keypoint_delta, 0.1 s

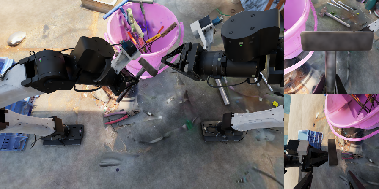R 84 339 226, -73 57 38, 64 75 12, 60. L -26 429 222, 70 67 25, 53 -25 -81, 16. Camera 745, 0 93 36, 100 0 0

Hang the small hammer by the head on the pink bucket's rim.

R500498500502499502494494501 L500493500500492516517485490
